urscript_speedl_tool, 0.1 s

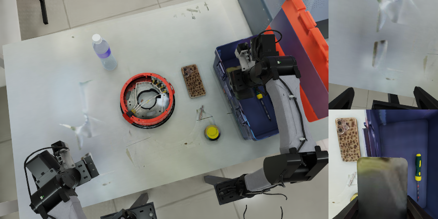R 273 761 302, -5 97 24, 98 0 22, 64. L -285 787 -8, -10 97 22, 89 -1 45, 89. Camera 949, 0 97 25, 100 0 0

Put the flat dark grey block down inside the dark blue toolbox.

speedl(in_tool([0.070, 0.111, 0.050, 0.06, 0.03, -0.13]), a=5) # right
rq_move(191) # right
speedl(in_tool([0.000, 0.000, 0.000, 0.00, 0.00, 0.00]), a=5) # left
rq_move(5) # left
